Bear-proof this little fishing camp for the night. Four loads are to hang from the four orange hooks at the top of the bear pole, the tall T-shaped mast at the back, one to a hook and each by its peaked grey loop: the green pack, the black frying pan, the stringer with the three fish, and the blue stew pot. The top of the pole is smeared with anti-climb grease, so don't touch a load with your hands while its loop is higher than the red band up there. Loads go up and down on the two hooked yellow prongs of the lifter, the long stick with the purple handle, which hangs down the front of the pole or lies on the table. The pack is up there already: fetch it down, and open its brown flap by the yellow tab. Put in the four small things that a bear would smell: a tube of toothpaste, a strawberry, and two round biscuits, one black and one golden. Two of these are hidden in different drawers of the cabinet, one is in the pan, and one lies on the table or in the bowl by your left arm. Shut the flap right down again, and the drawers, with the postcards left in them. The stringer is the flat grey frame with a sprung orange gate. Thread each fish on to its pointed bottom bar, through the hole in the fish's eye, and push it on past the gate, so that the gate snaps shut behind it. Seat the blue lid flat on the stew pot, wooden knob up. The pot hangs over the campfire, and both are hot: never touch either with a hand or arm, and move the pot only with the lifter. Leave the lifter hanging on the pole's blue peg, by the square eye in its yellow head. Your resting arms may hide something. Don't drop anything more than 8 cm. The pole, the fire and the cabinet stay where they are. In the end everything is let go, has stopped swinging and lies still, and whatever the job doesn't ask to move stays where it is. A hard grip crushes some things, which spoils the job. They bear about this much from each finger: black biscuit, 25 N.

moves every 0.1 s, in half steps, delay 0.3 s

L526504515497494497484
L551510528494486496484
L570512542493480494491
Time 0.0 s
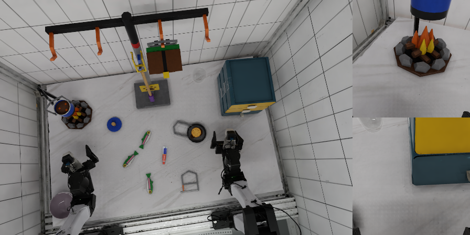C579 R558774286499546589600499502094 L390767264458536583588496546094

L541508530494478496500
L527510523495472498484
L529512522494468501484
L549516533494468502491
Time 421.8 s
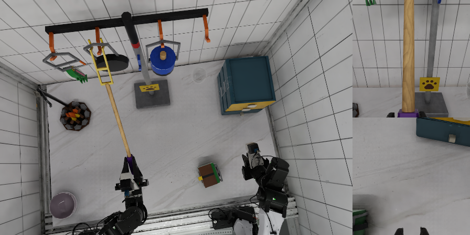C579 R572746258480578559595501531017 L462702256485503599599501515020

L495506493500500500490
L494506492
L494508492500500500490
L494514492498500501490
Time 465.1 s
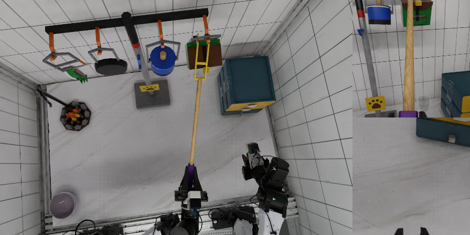C579 R572746258480578559595501531017 L513692248502486599600506499020

L507522501497500508490
L507522501497500508490
L507522501497500508490
L507520501497500508490
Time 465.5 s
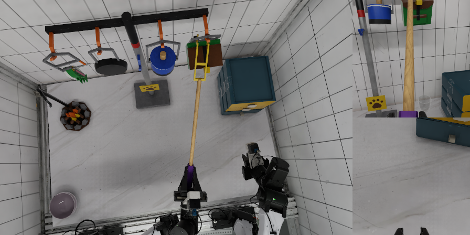C579 R572746258480578559595501531017 L513693248502486599600506499020

L507516501496500506490
L507514501496500506490
L507512501498500505490
L505510502
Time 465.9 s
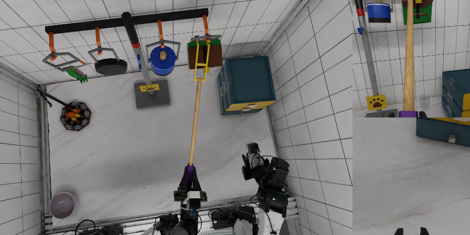C579 R572746258480578559595501531017 L513694248502486599600507499020

L503506501
L503506501
L503506503
L503506501
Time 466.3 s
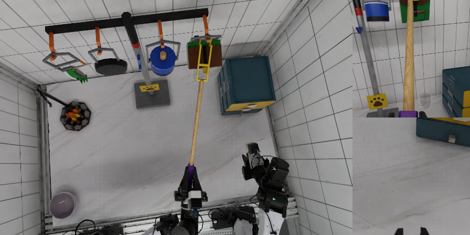C579 R572746258480578559595501531017 L513695248503487599600509498020

L503506501
L503506501
L503506501
L503506501
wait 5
L496498491500502500490
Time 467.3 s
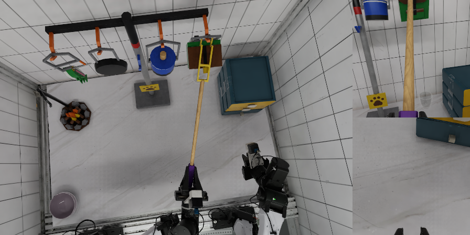C579 R572746258480578559595501531017 L514695248503487599599510499020

L492500482
L486498471498506501490
L475486463500508500490
L472470471502506495490
L470462471501504493490
L474466474502504495490
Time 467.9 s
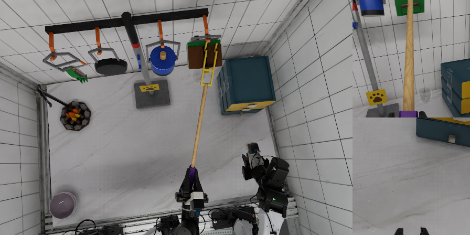C579 R572746258480578559595501531017 L515700246505489599599514496020

L476476473501504497490
L479478481
L478476483502502495490
L478476483502504495490
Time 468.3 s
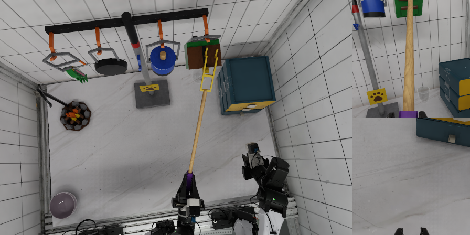C579 R572746258480578559595501531017 L512698241508489599599513494020

L474474481502504495490
L476470480501504493490
L477468482501504493490
L481472486502502495490
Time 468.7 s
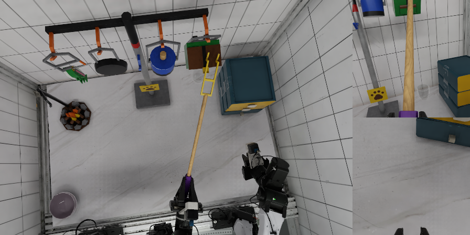C579 R572746258480578559595501531017 L511699239510489599599514492020

L483478492
L485482496
L486480497
L486478497
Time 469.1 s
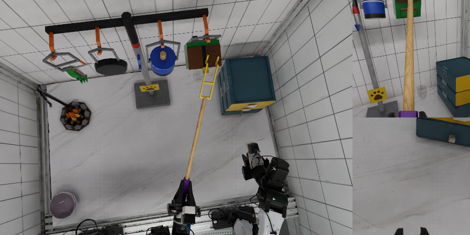C579 R572746258480578559595501531017 L510697237511489599599513490020

L486478497
L488480497
L490484498
L496494500
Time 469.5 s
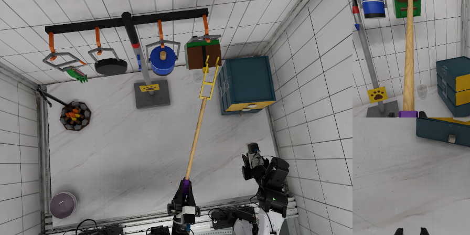C579 R572746258480578559595501531017 L510697237511489599599513490020

hold
L503504501
L503504501
L503504501
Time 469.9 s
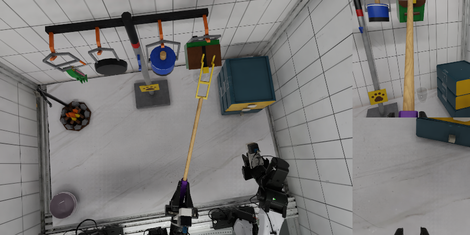C579 R572746258480578559595501531017 L508694236511488599599510491020

L503504501
L503504501
L503504501
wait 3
L491502480500506500490
L481502460500510500490
L470498441499516498490
L467486434501518493490
L479498431498522490490
L495520428496526491490
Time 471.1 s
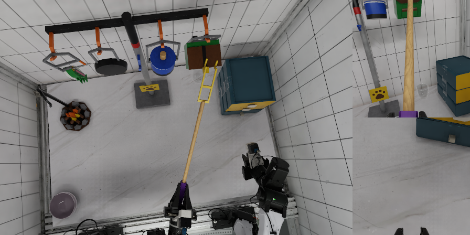C579 R572746258480578559595501531017 L507697233514489598598514488020

L508548431493526494490
L510564437489524496490
L507562449489522496490
L497562458486516493490
